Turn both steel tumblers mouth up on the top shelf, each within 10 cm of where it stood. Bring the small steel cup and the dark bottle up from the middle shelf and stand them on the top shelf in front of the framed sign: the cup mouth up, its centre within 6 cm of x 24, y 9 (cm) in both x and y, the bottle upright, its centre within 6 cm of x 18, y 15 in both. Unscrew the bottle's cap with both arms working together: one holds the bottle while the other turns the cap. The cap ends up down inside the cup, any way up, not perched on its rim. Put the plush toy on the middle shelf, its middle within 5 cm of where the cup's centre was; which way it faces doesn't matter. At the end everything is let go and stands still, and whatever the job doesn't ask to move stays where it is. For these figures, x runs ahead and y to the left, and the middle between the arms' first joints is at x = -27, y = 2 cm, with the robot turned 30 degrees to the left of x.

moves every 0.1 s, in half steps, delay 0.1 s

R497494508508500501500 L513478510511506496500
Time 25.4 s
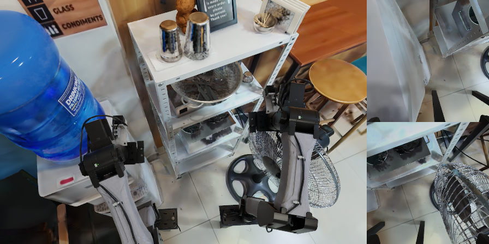C561 R567667343499587549600499504092 L447667315496588548600501507092

R496488514514500500500 L525456520524510492500
R493484517520498501500 L533430534536514488500
R491474517526498500500 L538408542547518487500
R490472513524498502500 L533420536540516488500
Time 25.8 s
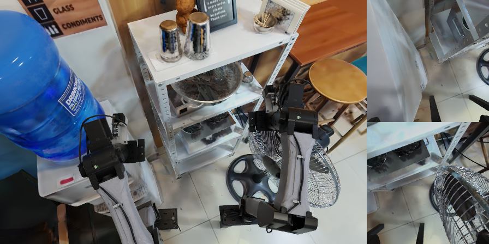C561 R567668344500586551600498504092 L449663317500584554600498504092

R488468512526498502500 L531418537540516488500
R486470514526498504500 L530414541542516489500
R484474512522498503500 L526418539538514490500
R482472513524496504500 L526412541542516490500
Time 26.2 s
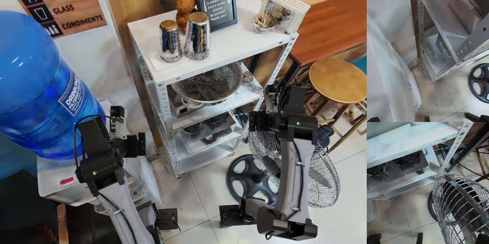C561 R567666345501582558600497504092 L453652321506573568600494497092

R479470515526496504500 L524406542544516489500
R482472511523496506500 L522414538540514490500
R480468513527496506500 L524406540542516490500
R479464515529496507500 L526400543544518491500
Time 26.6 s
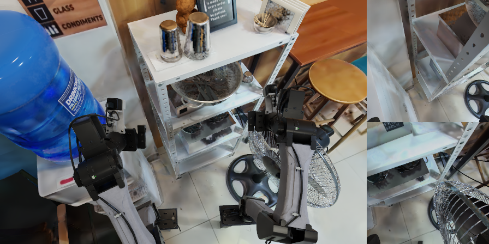C561 R566664346500577563600497504092 L455642326512561579599492491092

R480468513525496506500 L523410534540518492500
R479462515528496504500 L523404534544520493500
R479462517530496505500 L525398534546520491500
R482466513526496504500 L524410528539518494500
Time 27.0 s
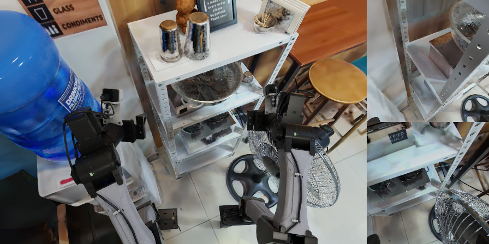C561 R565662347499572569600497504092 L456633332519548586598490484092

R482462513528496504500 L526400528543522495500
R479458515532496505500 L529392531547524495500
R480464511527494506500 L525408524541522496500
R480460511528494504500 L526404526543524497500
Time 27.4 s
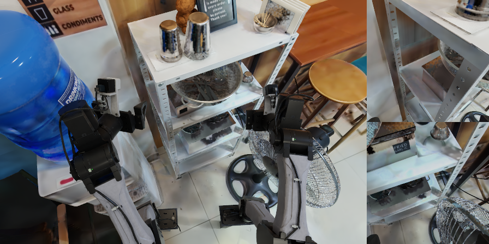C561 R564661348499566575600497504092 L458623337527533591596490475092

R479456515532494505500 L530398527545526495500
R479456515534494505500 L535392534549530496500
R478454513534494505500 L536392538549534496500
R479448515538494506500 L544400541547536495500
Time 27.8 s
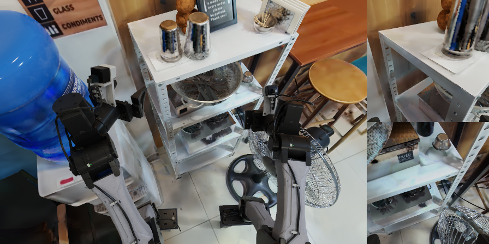C561 R562659349498559581600497505092 L460611342535514593594495465092

R477446515538494506500 L548408544543538495500
R477446515538494506500 L551422547535534493500
R477444515538494506500 L550434544529528495500
R480446513536494506500 L545446537525522494500
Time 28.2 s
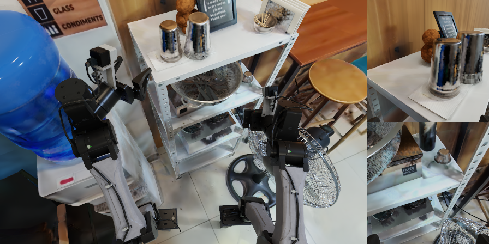C561 R561656351496550587600498505092 L466600351549497587587499451092

R483454507530494505500 L540454527519516497500
R483460505524494504500 L536458516514510498500
R483466503520494503500 L533466511511508498500
R484470501517494505500 L525470508511504498500
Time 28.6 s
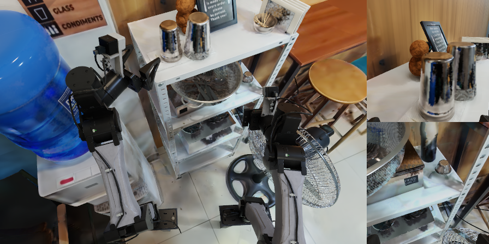C561 R560654352496543590600498505092 L471598357557491582582500443092

R486472500517494505500 L519474507508502499500
R486472498515494504500 L515474508506500499500
R486472498515496504500 L515476510506500499500
R486472498515496504500 L515480510
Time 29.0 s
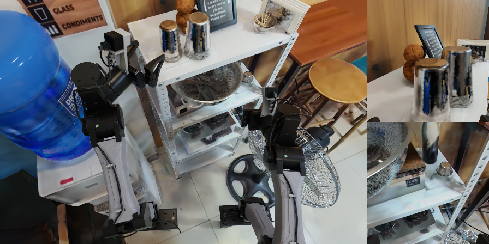C561 R559654352495541591600499506092 L475597359560490580580500440092

R488476498514496502500 L513482510504500499500
R492484501508496501500 L507482505
R494490501 L504480501
R494494501 L505480497
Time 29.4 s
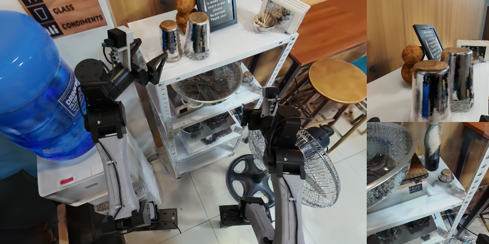C561 R558652352494536593600499507092 L476597361560490579580499439092

R496496501 L505480497
R498496502 L505480497
L503484496
L500490498
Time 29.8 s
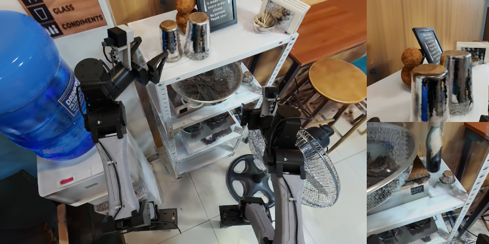C561 R558651352492535593600499508092 L477595360560489579580501440092

L500498502
hold
hold
hold
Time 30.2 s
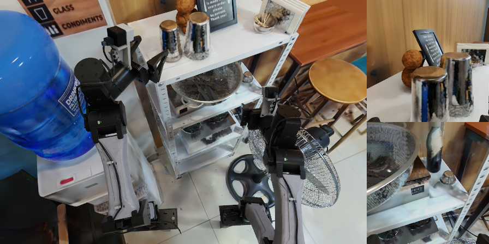C561 R558651352492535593600499508092 L477594360560488579580501440092

hold
hold
hold
hold
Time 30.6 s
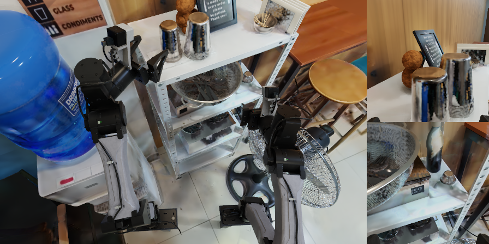C561 R558651352492535593600499508092 L477594360560488579580501440092

L512494526500500498490
L523490548500500498490
L521492548500500498494
L519498546
L516498537500498498500
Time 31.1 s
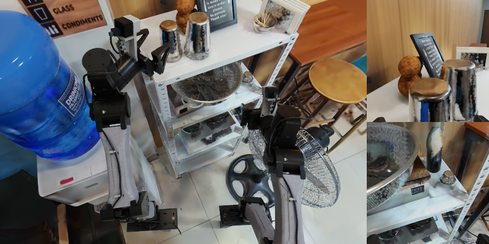C561 R558651352492535593600499508092 L481593366561487578579501438082

L523492532
L518496529
L509498522
L507498517
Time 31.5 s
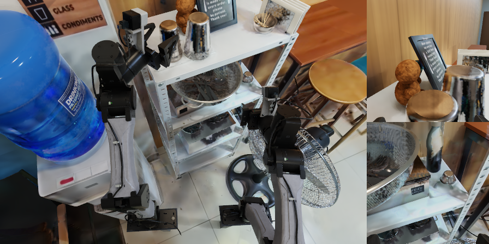C561 R558651352492535593600499508092 L485592372562486578578500438082

L508500513500498502500
L512500512
L512506514498502502500
L512510516
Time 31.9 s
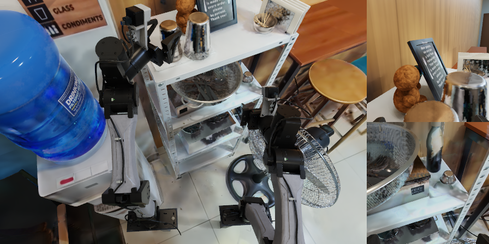C561 R558651352492535593600499508092 L487590374562484577578501438082

L511512518
L508510513
L505508509
L499508504
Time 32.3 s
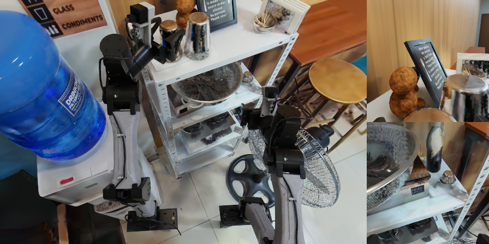C561 R558651352492535593600499508092 L489591376563484576577500437082

L499508504
L499510504
L499512504
L499512504
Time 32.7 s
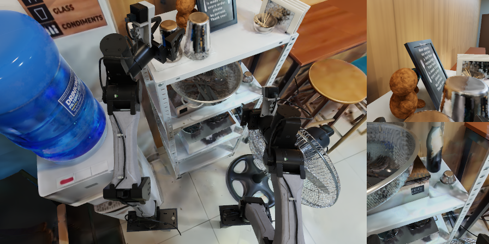C561 R558651352492535593600499508092 L489590375562484577578500437082

L499510504
L499508504
L500504502
hold
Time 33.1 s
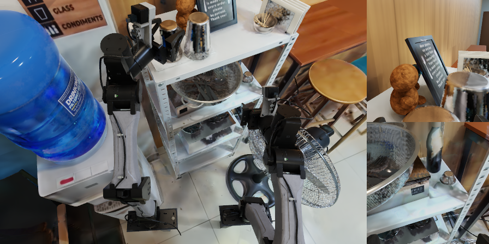C561 R558651352492535593600499508092 L489592376562486577578500437082

hold
hold
L500500500500502500460
L500500500500502500460
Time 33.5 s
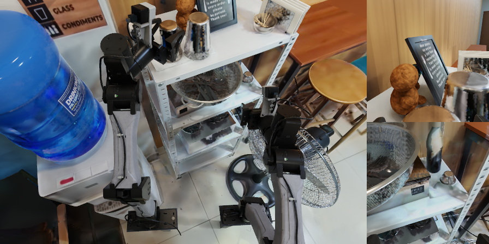C561 R558651352492535593600499508092 L489592376562486577578500437072

L500500500500502500460
L500500500500502500460
L500500500500502500460
L500500500500502500460
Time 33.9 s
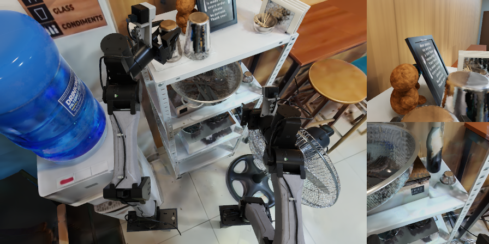C561 R558651352492535593600499508092 L489592376562486577578500437054

R494488501513496494500 L498498498
R488476502526492488500 L497496495
R480472499536486479500 L494492489
R473474494541482472500 L493486483
R467476491542480466500 L492484474498502500490
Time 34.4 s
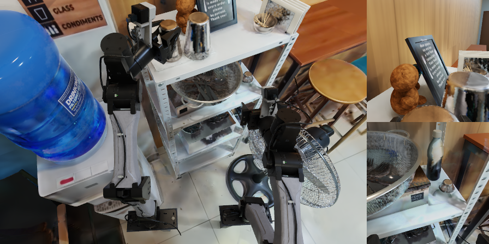C561 R557649352491526596599494511092 L489592376562486577578500437054

R465476490544478464500 L487482468
R463480490544478464500 L488484462496502499490
R463480488544478464500 L489484456
R460482486544478464500 L495478442496502497490
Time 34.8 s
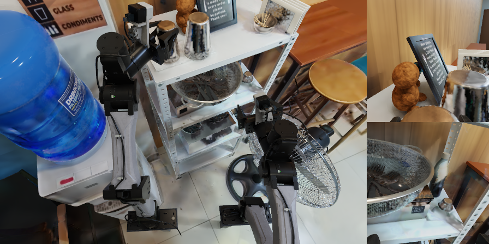C561 R553647350485510598596476517092 L487592375562488577578499437054

R458480483546478463500 L499474431497502495490
R456482481546480463500 L505472418495502495490
R457484479546480463500 L510470410493502495490
R457486475546480463500 L515472407493502495490
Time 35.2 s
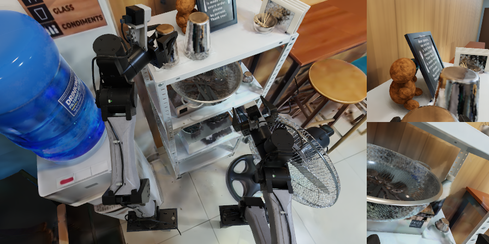C561 R548646349477496597589460520092 L487591371562491578578496437054

R458488473546482465500 L519472406491502494490
R456490471546482465500 L523476404489502494490
R456492469546482465500 L526478403489502494490
R457496467546482465500 L521488404489500494490
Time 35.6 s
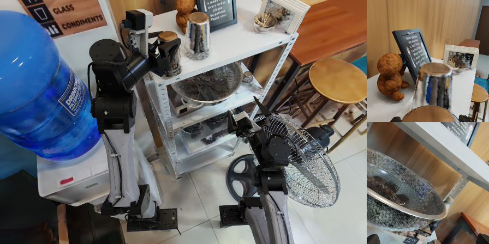C561 R542644346465481592578440517092 L490589360564495577576491436054

R455498464546482465500 L516496409486498496490
R453500462546482465500 L514504415486498498490
R454502460546484465500 L512512425484498499490
R456504459546484465500 L508522436484498501490
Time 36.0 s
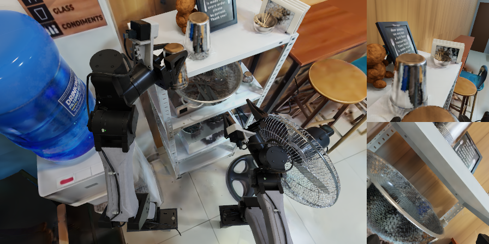C561 R537644342453469583566426510092 L494590349565500576575486435054

R456510459544484464500 L505528440484498501490
R456512459544484466500 L502536448483498505490
R456516459544486466500 L503546454483500507490
R455524463542486466500 L503560466480500509490
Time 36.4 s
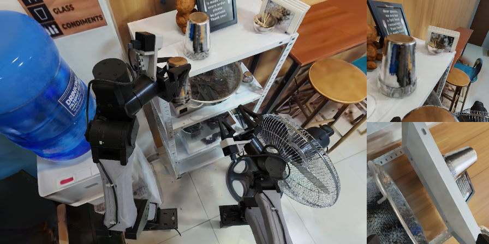C561 R531642336441460570552415496092 L496594342566508575574481436054

R459528465540486466500 L504572476478500511490
R459532465538486467500 L501576480480500511490
R459532465538486467500 L501572480482502513490
R459536463537486469500 L500570476482502513490
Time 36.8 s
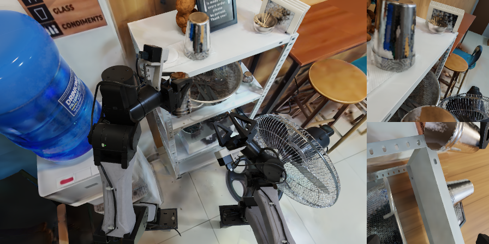C561 R525643331430457556539410480092 L497606341566521572575475438054

R461538463537486469500 L502566474484502512490
R463542466537486469500 L503570470482502511490
R465542466537486469500 L503570468482502511490
R467544466535486469500 L501564468484502512490
